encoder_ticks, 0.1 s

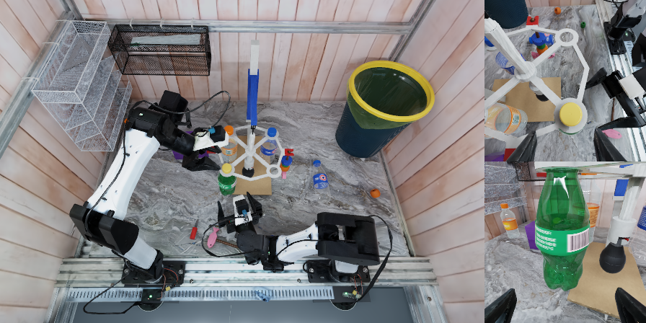R joints 83 100 34 55 63 11, 192 39 147, 94 33 -8, 33 -95 -3, 91. L joints -19 92 102 -84 45 67, 259 87 296, -3 -73 -68, -100 5 0, 51. Camera -130 20 947, 50 -1 -86, -1 -100 1
2996,3188,2433,2679,2767,2179,91,1833,3097,3211,1097,2555,2808,51

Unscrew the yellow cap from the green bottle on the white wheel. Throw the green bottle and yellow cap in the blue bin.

2998,3193,2440,2677,2767,2181,91,1829,3097,3211,1085,2572,2814,50
